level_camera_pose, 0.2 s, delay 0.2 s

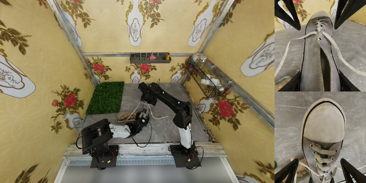R 100 640 408, 9 97 21, 90 1 -43, 91. L 62 697 316, 40 39 83, 89 4 -45, 69. Camera 789, -1 77 64, 100 1 0
R525660352509597521590501457091 L516674329540539583589504455069

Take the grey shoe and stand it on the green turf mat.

R525658352509598520590501457092 L516670330541534585590501457028
